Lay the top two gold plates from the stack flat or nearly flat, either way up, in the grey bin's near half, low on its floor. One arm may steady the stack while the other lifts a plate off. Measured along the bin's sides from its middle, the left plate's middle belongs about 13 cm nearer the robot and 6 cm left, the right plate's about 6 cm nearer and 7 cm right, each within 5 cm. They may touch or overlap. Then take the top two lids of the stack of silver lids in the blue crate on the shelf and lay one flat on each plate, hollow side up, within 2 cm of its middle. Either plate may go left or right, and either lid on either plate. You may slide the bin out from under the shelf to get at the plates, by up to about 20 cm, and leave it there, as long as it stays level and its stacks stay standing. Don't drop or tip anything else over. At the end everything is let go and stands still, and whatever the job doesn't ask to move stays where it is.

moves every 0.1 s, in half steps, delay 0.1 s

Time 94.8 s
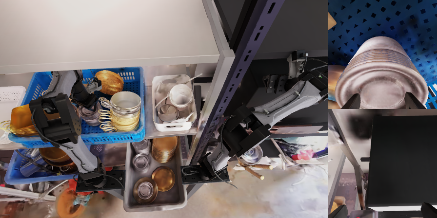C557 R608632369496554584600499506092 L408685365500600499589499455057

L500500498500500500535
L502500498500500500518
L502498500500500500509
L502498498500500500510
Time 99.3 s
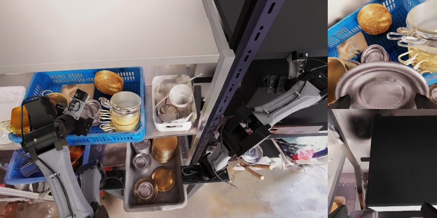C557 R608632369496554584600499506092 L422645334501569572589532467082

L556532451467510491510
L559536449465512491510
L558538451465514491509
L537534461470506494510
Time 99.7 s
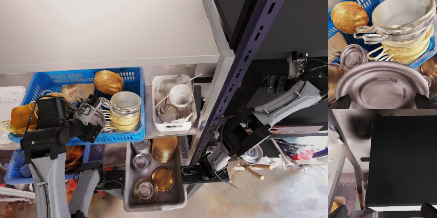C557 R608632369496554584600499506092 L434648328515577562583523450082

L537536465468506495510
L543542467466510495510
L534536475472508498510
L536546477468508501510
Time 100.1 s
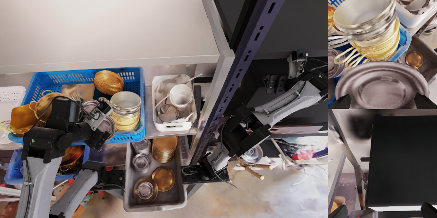C557 R608632369496554584600499506092 L443651322527582550575514436082

L542556477461510505510
L536554479465510505510
L538560479463508509509
L542562475463508511510
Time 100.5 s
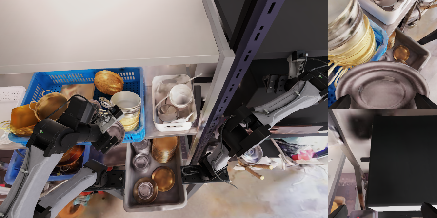C557 R608632369496554584600499506092 L451655318535587536567504426082

L544558476467510513510
L548562478469508515510
L550564480472506518509
L556566481474508518510
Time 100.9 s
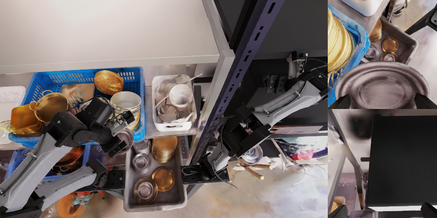C557 R608632369496554584600499506092 L460661313535592518557494418082

L559570485478506518510
L561572487482506519510
L563572485484506519509
L545558492489502515510
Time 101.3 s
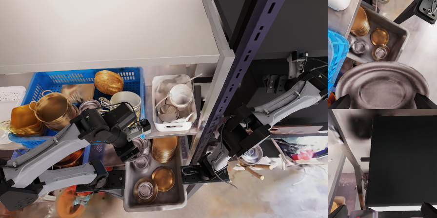C557 R608632369496554584600499506092 L470669308529596502548488413082

L545562496491500513510
L545570494491502513510
L553580488491506515510
L541570491491502513510
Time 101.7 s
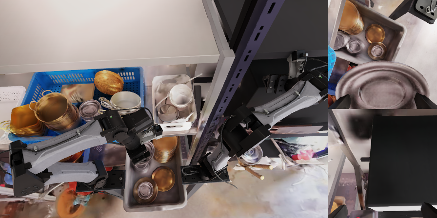C557 R608632369496554584600499506092 L478677307524597496544486411082

L539572495493502511510
L540576497493502509510
L545592494491506513510
L533578491491504511510
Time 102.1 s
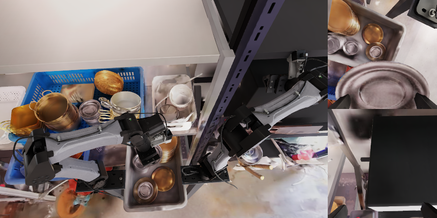C557 R608632369496554584600499506092 L485686307520598493541485410082

L529578494493504509509
L528582498493504507509
L530600499491506511510
L518586496493506511510
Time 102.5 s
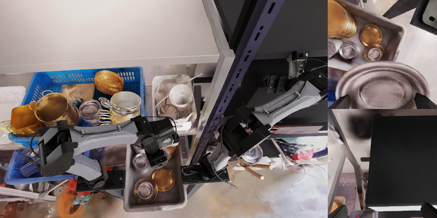C557 R608632369496554584600499506092 L492696308517598490539483410082

L514586495493510507510
L514588497496512506510
L514606499493514507510
L502590496495512510510
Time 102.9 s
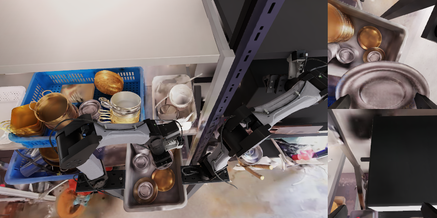C557 R608632369496554584600499506092 L497707310516598487537482409082

L500588496495514508510
L500590498498516506509
L498608500498518506509
L488592495497516508510
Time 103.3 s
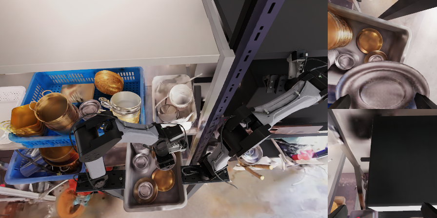C557 R608632369496554584600499506092 L500718311515598486531482407082

L486590495498518506510
L486592497499520506509
L484610499499524506510
L476592494497518508510
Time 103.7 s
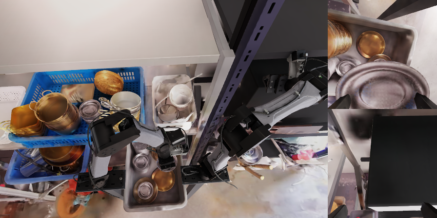C557 R608632369496554584600499506092 L502730312514598485522483404082

L476590494499522506510
L476592494502526504510
L473610492501532506510
L469592491501526508510
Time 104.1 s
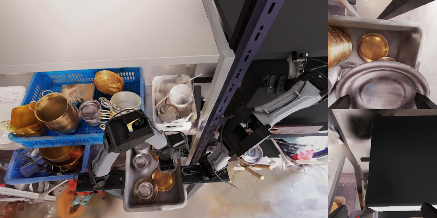C557 R608632369496554584600499506092 L503742313513598485512484402082

L471588492503528506509
L478588494504532504510
L475598492504534504510
L469606487503538506509
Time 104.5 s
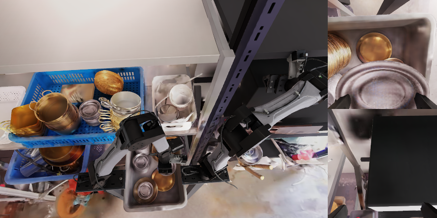C557 R608632369496554584600499506092 L502754313512598484498485401082

L467606485505542506510
L471596486506540504510
L471598486506542504509
L467600483505544506509
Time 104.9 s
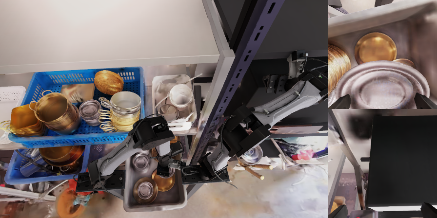C557 R608632369496554584600499506092 L501767312511598484481486403082

L465592481505540508510
L460596477505542508510
L458598476507544511510
L458594478507540511510
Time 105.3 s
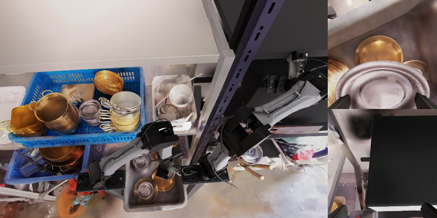C557 R608632369496554584600499506092 L502779312511598484463489408082

L456598480507542511510
L453600482507544511510
L453596484507540513510
L447598489509540513510
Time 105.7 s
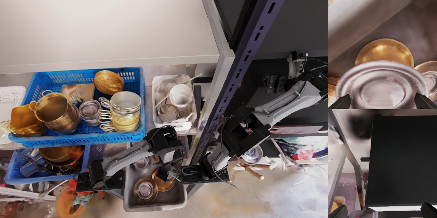C557 R608632369496554584600499506092 L504792312510598485446493416082

L444596493509540513510
L444594497507540513510
L438572493505530514510
L437562487503520516510
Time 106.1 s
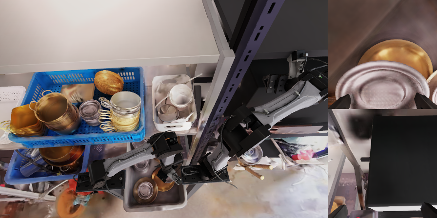C557 R608632369496554584600499506092 L505804313510599488432498427082

L435558485502510518510
L435562483500506518510
L429560480500502520510
L428550478500502520510
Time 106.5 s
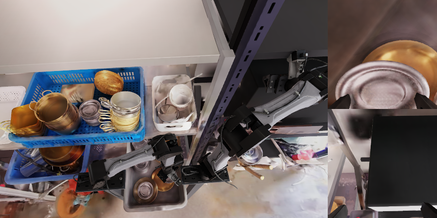C557 R608632369496554584600499506092 L506809313511599489428500431082

L427546480500502520510
L431542480498502520510
L433544480498502520510
L429546480498502520510
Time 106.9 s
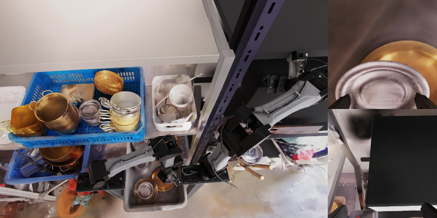C557 R608632369496554584600499506092 L507812314511599489427501431082

L424546478498500522510
L418542475498500522510
L420536475498500522510
L422530477498500522510
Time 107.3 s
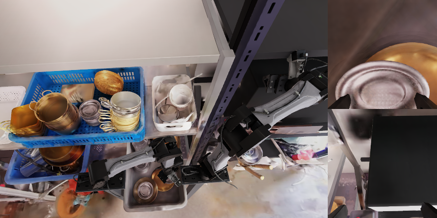C557 R608632369496554584600499506092 L507815314512599489427501432082

L426528478498500522510
L426528478498500522510
L426528478498500522510
L431526480498500520510
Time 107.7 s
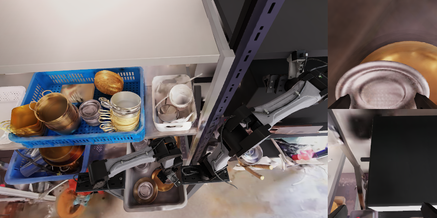C557 R608632369496554584600499506092 L505816313510599489427500432082

L447516484499500516510
L469506489499500510510
L484498495498500506509
L494498498498500502510
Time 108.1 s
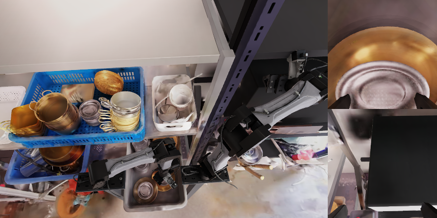C557 R608632369496554584600499506092 L498819311503599489427495431082

L498498498498500502510
L500498498500500500510
L502498498500500500510
L504498500500500500510
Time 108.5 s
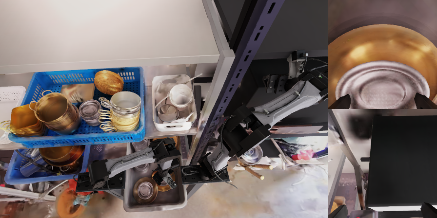C557 R608632369496554584600499506092 L497819311502599489427494431082

L506498502500500498510
L506498502500500498510
L506498501500500498510
L506498501500500498510
L506498501500500498510
L506498502500500498496
L506498502
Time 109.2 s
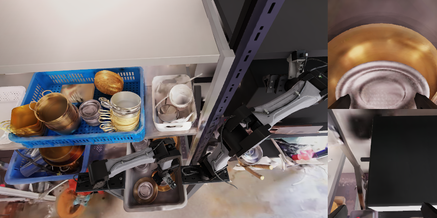C557 R608632369496554584600499506092 L497819311502599488427493432081

L506498501
L506498501
L506498501
L506498502
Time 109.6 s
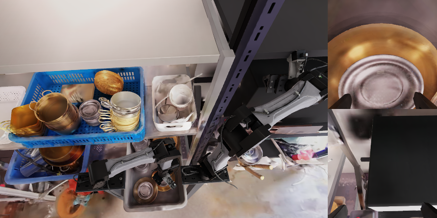C557 R608632369496554584600499506092 L497819311502599488427493432079

L500500500
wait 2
L506500501
L506500502
L506500502
L506500502
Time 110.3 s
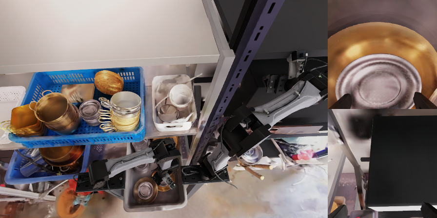C557 R608632369496554584600499506092 L496819311501599488427493432079

L506500501
hold
hold
hold
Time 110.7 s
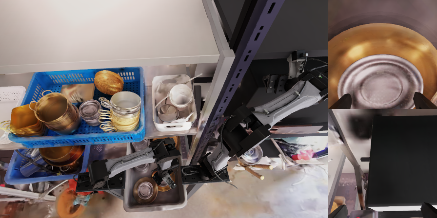C557 R608632369496554584600499506092 L496819311502599489427494431079

hold
L506490501500500502467
L512482503500500502467
L514468505500500502483
L513452507
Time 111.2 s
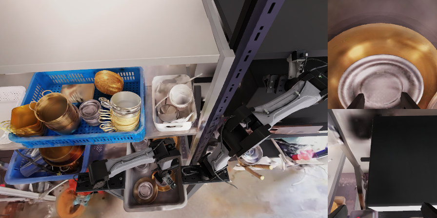C557 R608632369496554584600499506092 L497819311502599489427494431047

L514412499500500502511
L509380491500500502511
L504358496500500500507
L509352509
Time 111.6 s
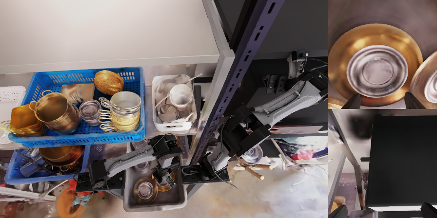C557 R608632369496554584600499506092 L495806310500599488427492432057

L513400513
L511448509
L500486502
L486498497498498506500
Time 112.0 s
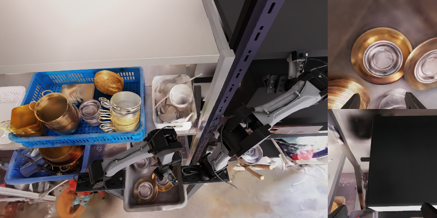C557 R608632369496554584600499506092 L498790311504599490426496432057

L486496497498498506500
L486496497498498506500
L488496497498498506500
L492498499
L496496502
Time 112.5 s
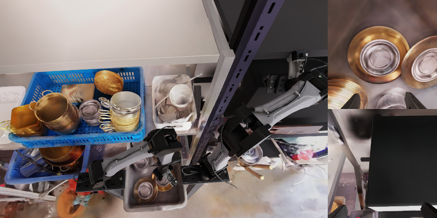C557 R608632369496554584600499506092 L497790310502599489427494432057

L500496502
L504498502
L506498501
L506498501
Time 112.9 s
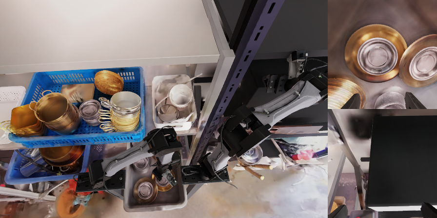C557 R608632369496554584600499506092 L496790311501599489427493432057

L506498501
L506498501
L506498501
L506498501
L506498501
L506498501
L504498500
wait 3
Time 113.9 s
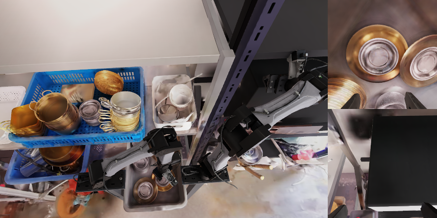C557 R608632369496554584600499506092 L496790311501599489427493432057

hold
hold
hold
hold
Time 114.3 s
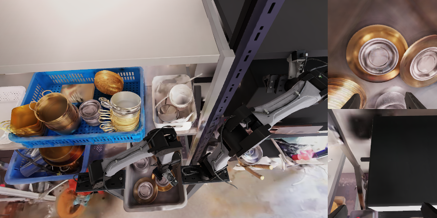C557 R608632369496554584600499506092 L496790311501599489427493432057

hold
hold
hold
hold
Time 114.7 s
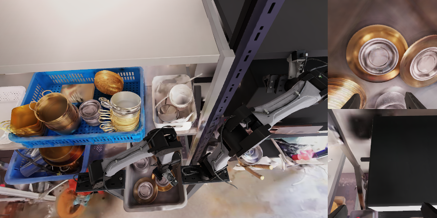C557 R608632369496554584600499506092 L496790311501599489427493432057

done
